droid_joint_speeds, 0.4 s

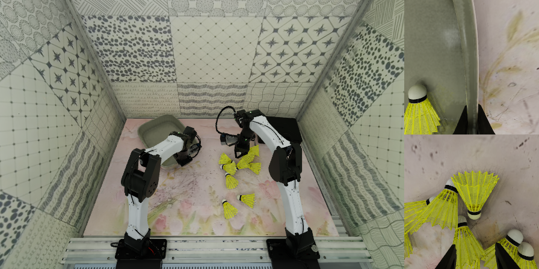R joints 19 137 130 -87 -13 -59, 413 -125 92, -14 18 -97, 96 -20 -18, 45. L joints -24 116 87 -52 -12 31, 394 171 47, 19 13 -97, -78 -58 -23, 9. Camera -106 62 878, 63 0 -77, 0 -100 0

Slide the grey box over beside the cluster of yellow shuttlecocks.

[0.00, 0.00, 0.00, 0.00, 0.00, 0.00, 0.52, -0.28, -0.31, -0.44, 0.08, -0.04, -0.28, 0.96]
